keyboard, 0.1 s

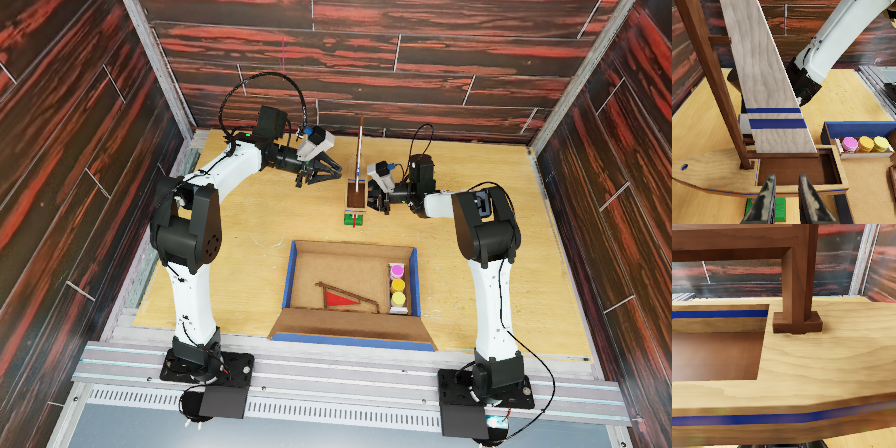R 64 788 613, -99 15 6, 7 2 100, 20. L 8 656 579, 96 29 -6, -6 1 -100, 16. Camera 883, 1 84 55, 100 -1 0

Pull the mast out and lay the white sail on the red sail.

R> x14 L> a1 r2 w10 k1 l3
